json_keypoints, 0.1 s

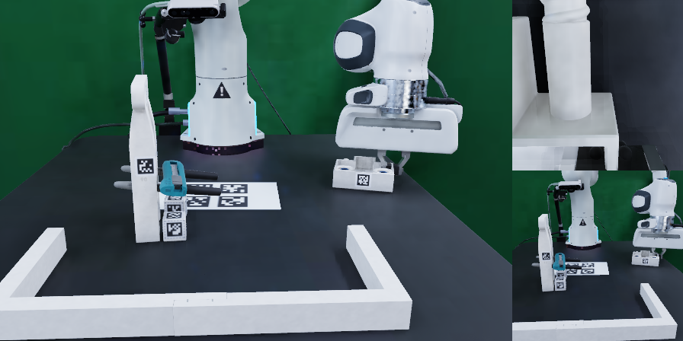R 274 291 30, 3 -1 -100, 33 94 0, 3. Camera 1059 -27 279, -95 9 -30, 10 100 1
{"arm": {"points": [269.9, 291.9, 150.1, 270.2, 279.8, 30.1, 277.9, 301.7, 30.2]}}

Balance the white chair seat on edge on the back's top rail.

{"arm": {"points": [270.7, 290.4, 179.3, 271.0, 279.7, 59.3, 277.6, 298.5, 59.3]}}
